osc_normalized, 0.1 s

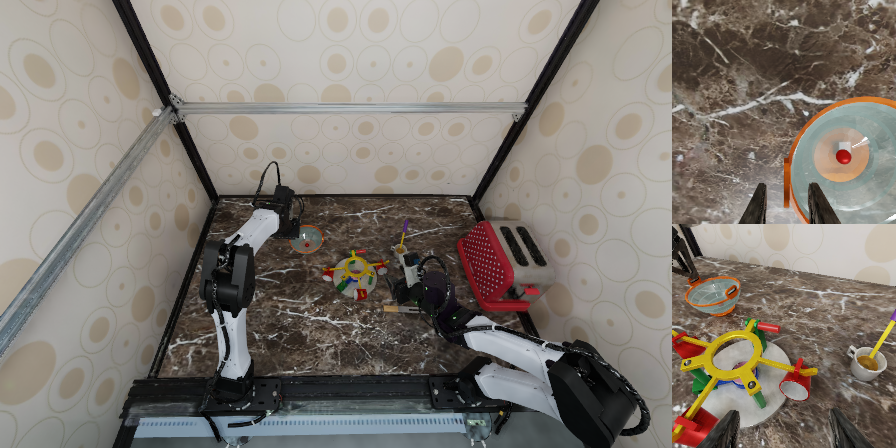R 297 -129 135, 81 44 -39, 45 -89 -7, 60. L 483 217 95, 42 -2 -91, -5 -100 0, 26. Camera -120 66 885, 63 -2 -77, -2 -100 1

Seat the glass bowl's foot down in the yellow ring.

[0.000, 0.000, 0.000, 0.000, 0.000, 0.000, -0.29, 0.005, -0.001, -0.012, 0.008, 0.004, 0.000, 0.44]
